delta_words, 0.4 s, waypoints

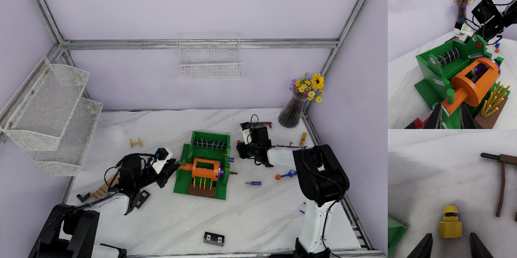R 232 850 602, -20 72 66, 95 0 30, 43. L -68 730 437, 76 26 59, 61 3 -79, 23. Camera 878, 0 77 64, 100 0 0

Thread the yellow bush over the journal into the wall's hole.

R left 2 down 7 away 7 tipaway 0 open 1 L right 0 open 1
